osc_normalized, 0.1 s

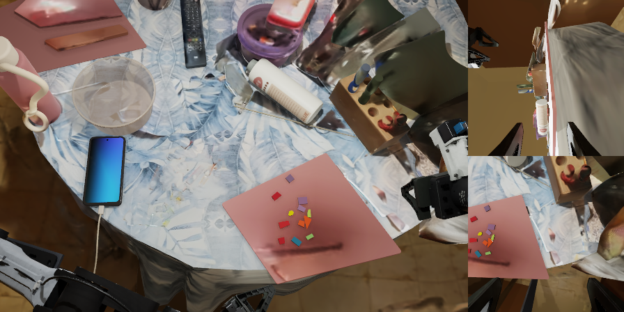R 319 -322 205, 36 22 -91, 51 -86 -1, 91. L 88 -115 14, 81 -58 -3, -1 4 -100, 45. Camera -2 -6 856, 38 4 -92, 28 -96 8

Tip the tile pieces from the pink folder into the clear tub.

[0.000, 0.000, 0.000, 0.000, 0.000, 0.000, -1.00, 0.000, 0.000, 0.000, 0.000, 0.000, 0.000, 0.04]
